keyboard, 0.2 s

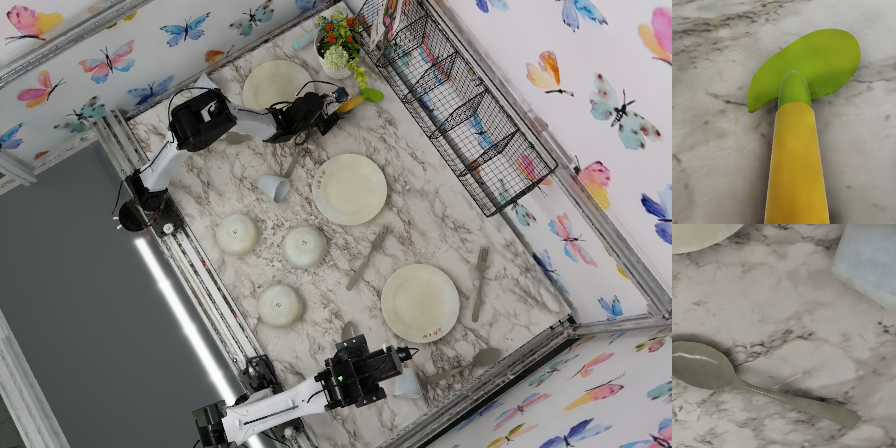R 65 1254 -27, 23 97 8, 34 0 -94, 93. L 13 1427 682, 68 52 52, 53 14 -84, 42. Camera 1445, 0 97 23, 100 0 0

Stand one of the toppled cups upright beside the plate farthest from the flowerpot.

R> d3 f1 s1 i1 e3 L> a5 r13 s2
